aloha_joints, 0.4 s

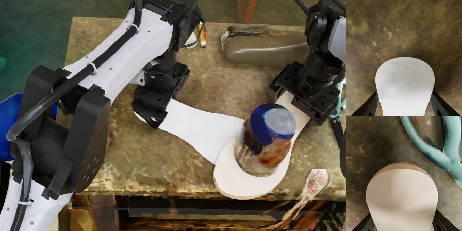R joints -6 131 102 -60 0 34, 439 -276 17, 2 1 -100, -64 -77 -2, 73. L joints -28 151 137 -77 5 -94, 436 -18 15, -4 -6 -100, 91 -40 -1, 72. Camera -1 4 723, 51 -5 -86, 0 -100 6
[-0.490, 2.641, 2.398, -1.342, 0.085, -1.641, 0.78, -0.111, 2.289, 1.777, -1.046, -0.004, 0.589, 0.79]

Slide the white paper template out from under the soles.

[-0.358, 2.611, 2.356, -1.324, 0.022, -1.525, 0.67, -0.108, 2.296, 1.793, -1.054, 0.007, 0.588, 0.69]
